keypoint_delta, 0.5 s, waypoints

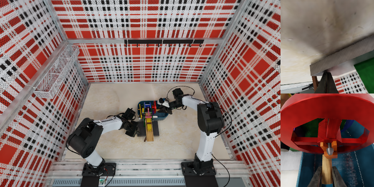R 144 807 503, -82 58 -2, -2 1 100, 15. L -13 860 350, 52 85 0, 41 -25 88, 0. Camera 895, 0 77 64, 100 0 0

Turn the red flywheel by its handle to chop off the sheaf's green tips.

R500470541499500515500500484 L493517492483511490483508489
